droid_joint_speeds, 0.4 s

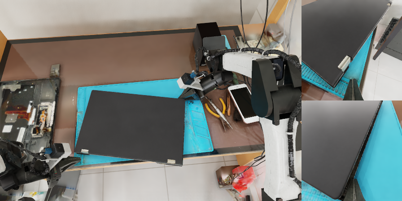R joints 8 141 99 -60 -58 -102, 386 -109 16, -24 82 -52, 97 25 -3, 0. L joints 28 87 17 -30 60 99, 174 240 28, 34 -80 -50, -91 -41 4, 0. Camera -3 13 718, 49 -2 -87, -4 -100 0

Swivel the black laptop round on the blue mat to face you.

[0.04, -0.31, -0.60, 0.38, -0.01, 0.10, 1.00, -0.07, 0.19, 0.33, -0.04, -0.02, -0.09, 1.00]
